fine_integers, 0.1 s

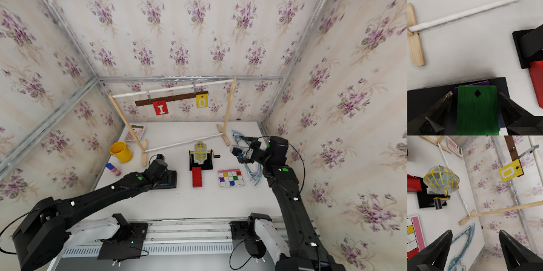R 317 -239 275, 76 54 -37, 55 -24 80, 79. L 263 160 76, 57 -4 -82, -8 -100 0, 79. Camera -56 -60 791, 64 -2 -77, -2 -100 1
31687,-23896,27481,16463,17748,16121,7857,26307,16036,7588,29738,-1140,9417,7905

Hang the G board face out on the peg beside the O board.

31684,-23894,27475,16462,17764,16113,7964,26208,15958,7494,29738,-1175,9411,5494
